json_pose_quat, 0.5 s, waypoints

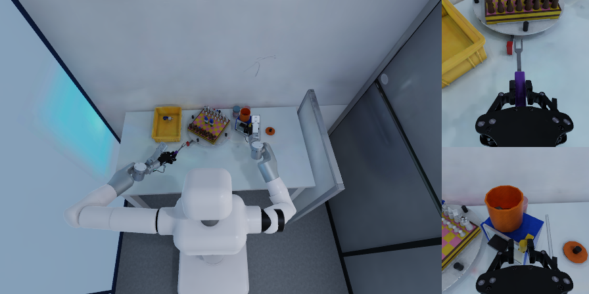R 612 -220 158, 91 3 -42, 4 -100 0, 20. L 439 235 105, 67 -52 -53, -62 -79 0, 16. Camera -175 -29 1339, 47 -1 -88, 0 -100 1
{"right": {"position": [0.612, -0.220, 0.158], "rotation": [0.008, -0.843, -0.016, -0.537], "gripper": 0.020}, "left": {"position": [0.439, 0.235, 0.105], "rotation": [0.157, 0.827, -0.287, 0.457], "gripper": 0.016}}

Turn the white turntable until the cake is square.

{"right": {"position": [0.565, -0.173, 0.147], "rotation": [0.073, -0.851, -0.147, -0.499]}, "left": {"rotation": [0.157, 0.827, -0.286, 0.458], "gripper": 0.000}}
